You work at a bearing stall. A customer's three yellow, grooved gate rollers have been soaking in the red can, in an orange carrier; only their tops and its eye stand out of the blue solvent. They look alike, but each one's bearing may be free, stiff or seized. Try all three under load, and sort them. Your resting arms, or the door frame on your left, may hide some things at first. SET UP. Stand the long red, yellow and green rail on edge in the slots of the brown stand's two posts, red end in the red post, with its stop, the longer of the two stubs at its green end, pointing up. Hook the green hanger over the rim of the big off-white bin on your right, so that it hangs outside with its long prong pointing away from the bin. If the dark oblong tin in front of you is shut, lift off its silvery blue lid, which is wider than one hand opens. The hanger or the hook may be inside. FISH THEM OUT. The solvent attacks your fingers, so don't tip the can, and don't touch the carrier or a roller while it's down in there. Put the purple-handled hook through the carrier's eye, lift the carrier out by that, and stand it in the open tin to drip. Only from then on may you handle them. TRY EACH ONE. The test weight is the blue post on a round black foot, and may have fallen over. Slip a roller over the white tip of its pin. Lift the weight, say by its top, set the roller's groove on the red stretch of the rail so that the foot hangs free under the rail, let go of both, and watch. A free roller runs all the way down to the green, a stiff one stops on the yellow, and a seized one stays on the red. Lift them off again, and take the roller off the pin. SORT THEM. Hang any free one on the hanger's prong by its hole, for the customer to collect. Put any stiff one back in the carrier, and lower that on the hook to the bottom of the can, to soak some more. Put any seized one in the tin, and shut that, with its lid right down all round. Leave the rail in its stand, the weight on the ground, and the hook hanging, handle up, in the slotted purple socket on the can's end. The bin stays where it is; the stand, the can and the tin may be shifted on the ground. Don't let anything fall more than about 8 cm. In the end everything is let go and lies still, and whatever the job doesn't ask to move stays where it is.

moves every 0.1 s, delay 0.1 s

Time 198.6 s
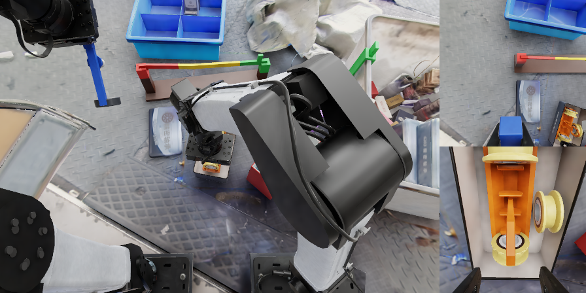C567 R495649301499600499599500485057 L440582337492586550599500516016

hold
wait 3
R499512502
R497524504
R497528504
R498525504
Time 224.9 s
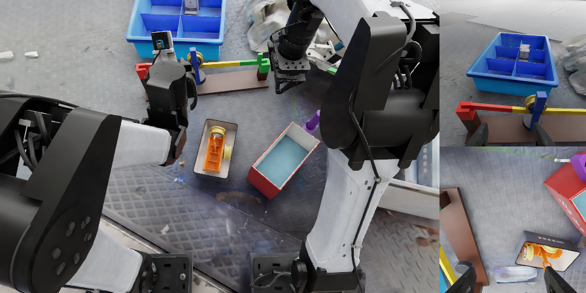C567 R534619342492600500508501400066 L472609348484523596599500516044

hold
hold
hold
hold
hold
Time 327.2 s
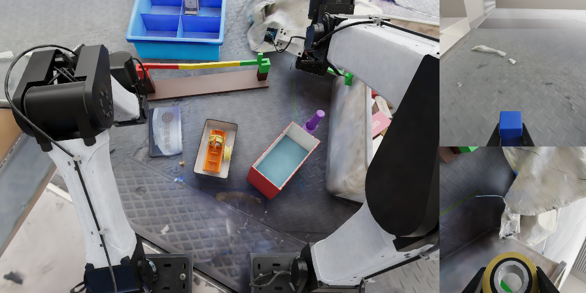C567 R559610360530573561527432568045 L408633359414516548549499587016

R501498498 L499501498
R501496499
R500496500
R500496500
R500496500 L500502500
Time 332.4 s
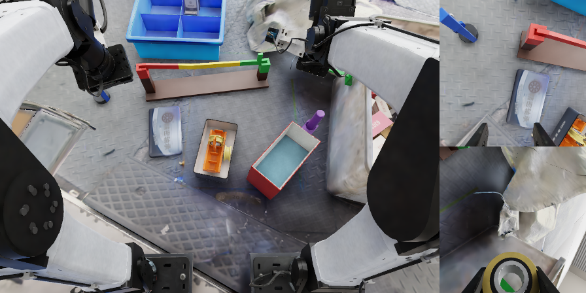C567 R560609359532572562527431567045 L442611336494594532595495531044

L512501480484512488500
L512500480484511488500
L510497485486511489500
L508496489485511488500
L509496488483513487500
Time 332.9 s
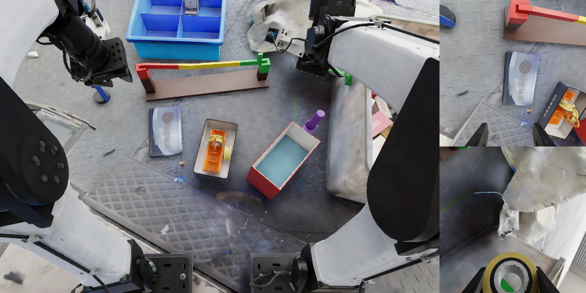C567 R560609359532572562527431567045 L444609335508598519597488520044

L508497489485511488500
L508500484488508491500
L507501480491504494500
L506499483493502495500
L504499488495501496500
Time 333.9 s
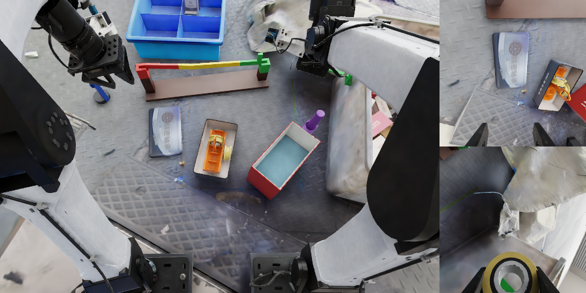C567 R560609359532572562527431567045 L446608332519598505597480512044

L500502500
L499502500
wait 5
R501511501
R502519501498500501490
R502525501
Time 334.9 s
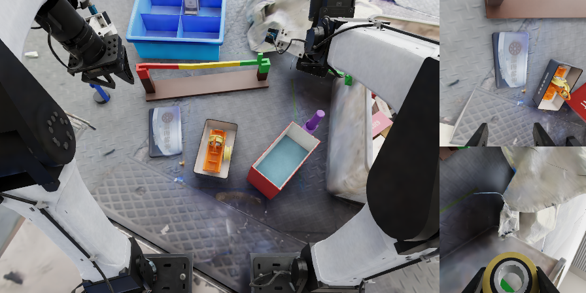C567 R559611360532572562527431567045 L446608332520598505597480513044

R503520502
R505513501
R506507502503500500490
R506505502504500500490
R507504501
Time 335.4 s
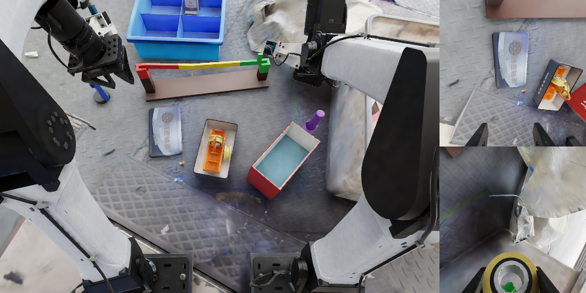C567 R561619359531574560528432568045 L446608332520598505597480513044

R508502501
R509501500
R509501499
R507501498
R505499500
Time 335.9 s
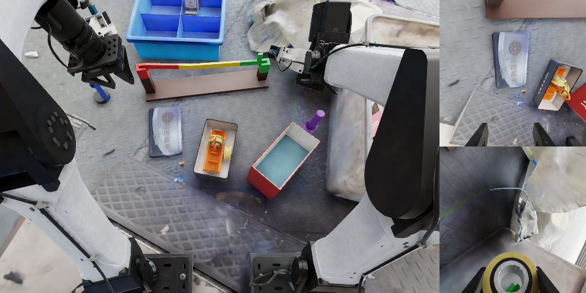C567 R563621358531573561529432567045 L446608332520598505597480513044

R503497501
R502496502
R501496501
R502496501
R502496500
R502496500
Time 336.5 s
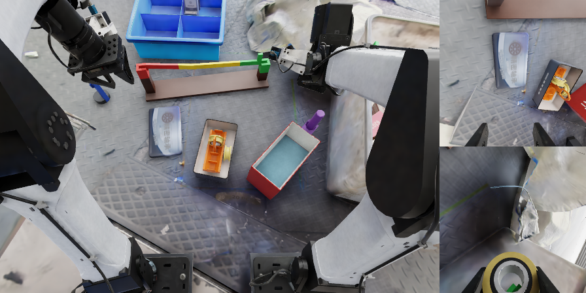C567 R564621358531573561528431567045 L446608332520598505597480513044

R501496501
R500496501
R500497501
R500497501
R500497501
R500497501
R500497501
R500497501
R500497501
R500497501
R500497501
R500497501
R500497501
R500497501
R500497501
R500497500
R500497501
R500497500
R500498500
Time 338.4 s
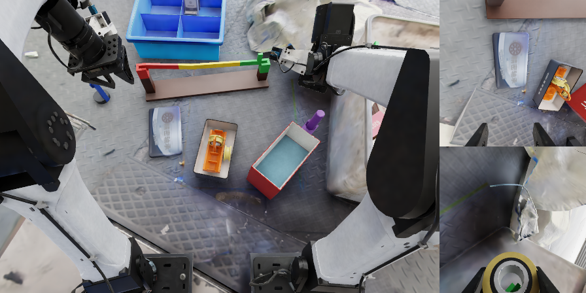C567 R564621358531573561528431567045 L446608332520598505597480513044

hold
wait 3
R500499501501500499490
R500498502
R500498502
hold
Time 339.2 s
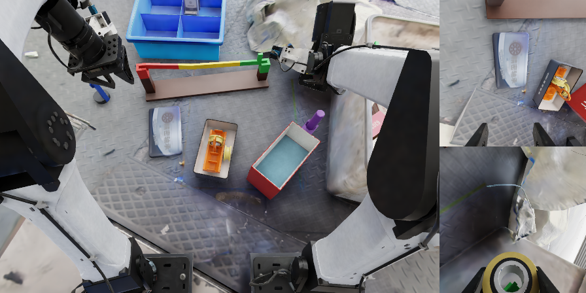C567 R564620358531572562528431567045 L446608332519598505597480513044

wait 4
R507500500500501500490
R513500498500503500490
R513500498
R514500498500503500490
R512500498500503500490
R511501498
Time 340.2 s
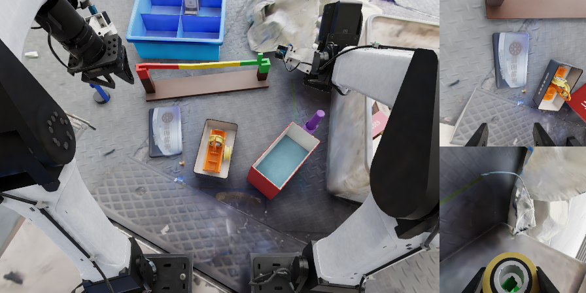C567 R568620358533572561529430566045 L446608332519598505597480513044

R509501499
R509501498500502500490
R509501498
R509501497500503500490
R510501497
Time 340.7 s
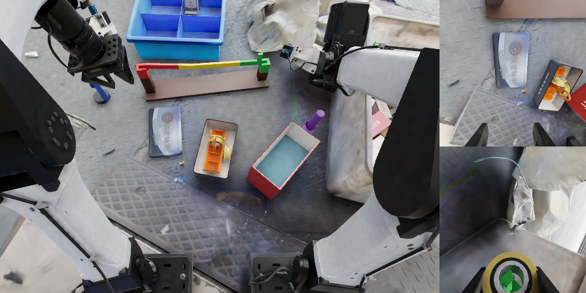C567 R571620357535571561530430565045 L446608332519598505597480513044

R508501498
R505502498
R503502499
R502502499
R502502499
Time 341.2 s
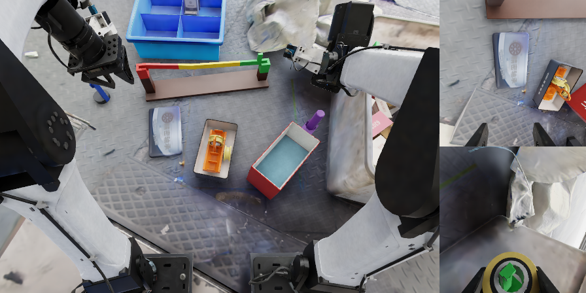C567 R573620357536571560531430564045 L446608332519598505597480513044

R502502499
R502502499
R502502499
R501502499
R500502499
R500502499
R499502499
R500502499
R500502499
R500502499
R499502499
R500502499
R500502499
R499502499
R500502499
R500502499
R499502499
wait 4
R500501500500500501520
R500500500500500501520
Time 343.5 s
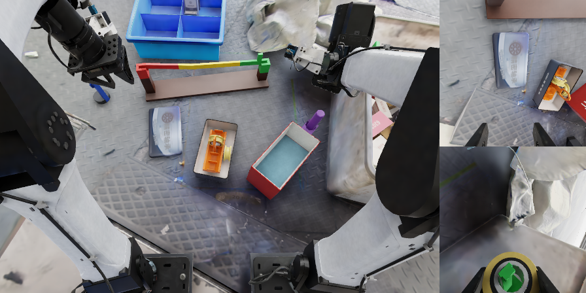C567 R573620357536571560532430564047 L446608332519598505597480513044

R500501500500500500515
hold
hold
hold
R488495492
R476488486499501500500
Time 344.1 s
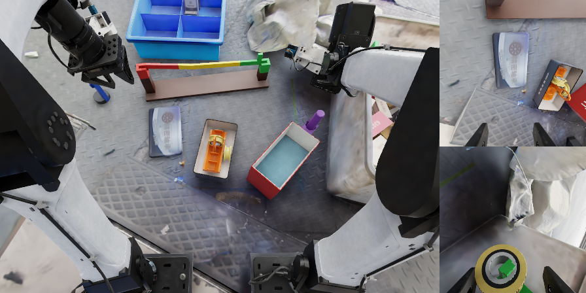C567 R573620357536571560532430564064 L446608332519598505597480513044

R475486484
R467481487501503502500
R465484486501505503500
R473493485499506503500
R481499481499510507500
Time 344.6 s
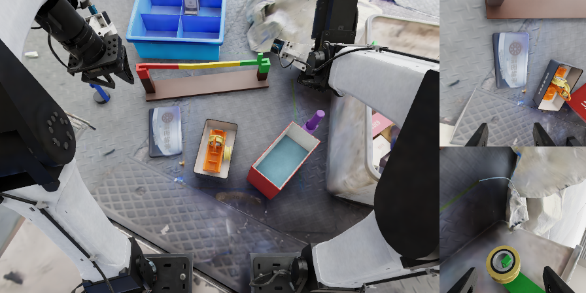C567 R560613354534570563534428560064 L446608332519598505597480513044

R490503478501516511500
R496504473503519514500
R498503472505521516500
R497501472506521518473
R496500473507521518473
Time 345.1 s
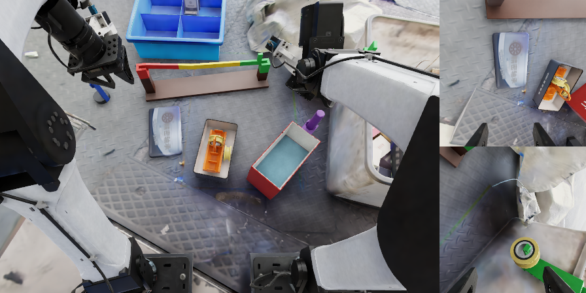C567 R558614347535572560555432550058 L446608332519598505597480513044

R496501473507520519485
R495503472506520519500
R494504473506520519500
R494503473507520519500
R494504473507520519500
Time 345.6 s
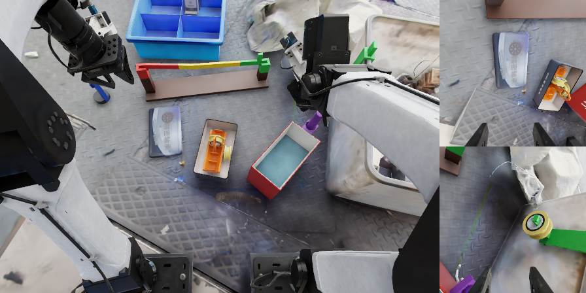C567 R557614337534573559580445523038 L446608332519598505597480513044

R494504473507520519500
R495503474507520519500
R495503474506520519500
R495504473506520520500
R496504473506520519500
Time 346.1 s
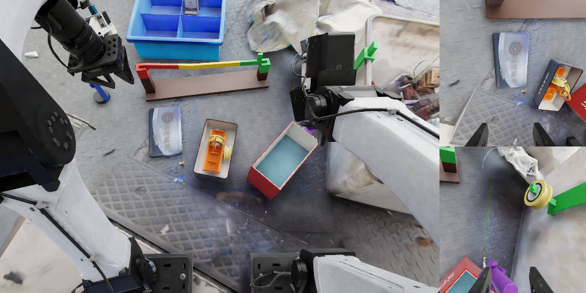C567 R557614327532574559593464496038 L446608332519598505597480513044

R497505472506521519500
R498505474505520518500
R498505480503515514500
R498505482503514513500
R499505483503514512500
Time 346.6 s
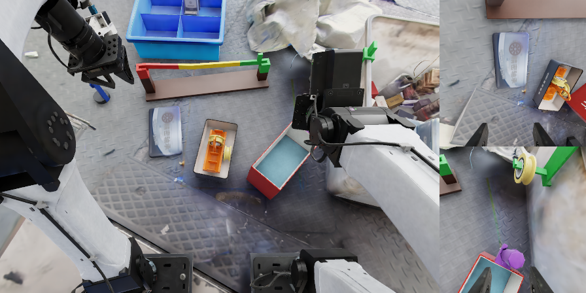C567 R556614320530575560595483474038 L446608332519598505597480513044

R499505483502513511500
R501507489501510509500
R502510493501508507500
R503513496500507506500
R503512498501507506500
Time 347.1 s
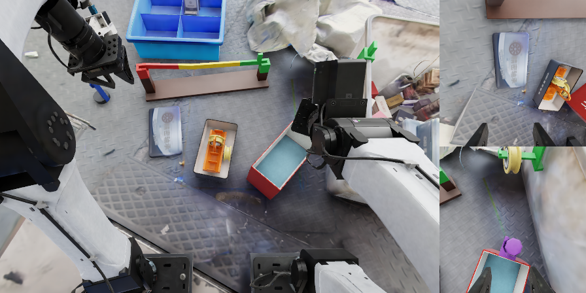C567 R556616316529576559592496460038 L446608332519598505597480513044

R503509501501506505500
R502508501500504503500
R500507500
R500506499
R500505499
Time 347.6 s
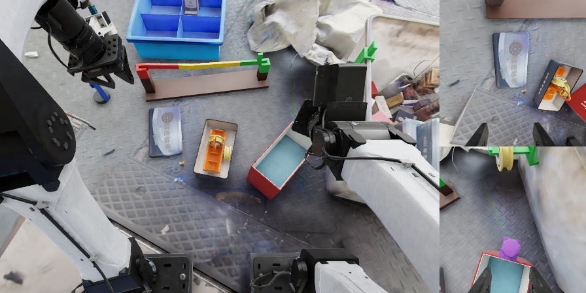C567 R557617317529575559589501455038 L446608332519598505597480513044

R500506499
R500506498
R500505498
R500503499
hold
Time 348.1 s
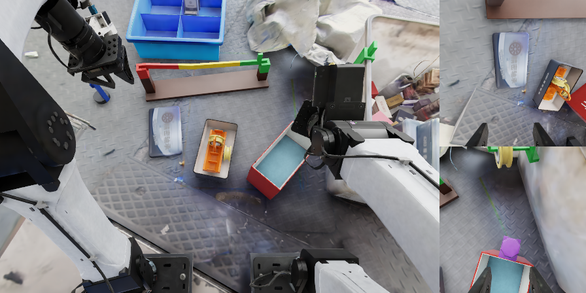C567 R557618316529576558589501455038 L446608332519598505597480513044

hold
hold
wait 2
R503507509
R505514519499499500500
R507516523
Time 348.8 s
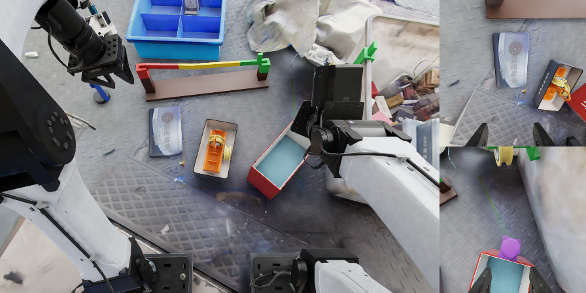C567 R557622317529578556589500455038 L446608332519598505597480513044

R507510524503499500500
R506499521507499500500
R505496518508499500500
R503497511506499500500
R501500504503499500500
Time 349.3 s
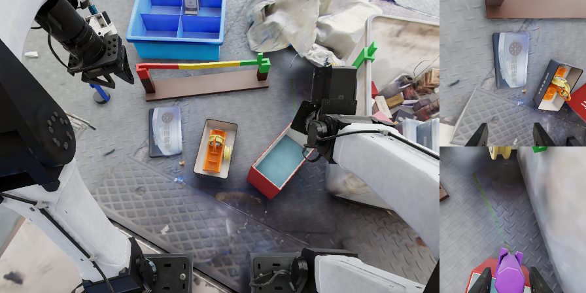C567 R560627322529578556589500454038 L446608332519598505597480513044

hold
hold
R501499502
R501499502
hold
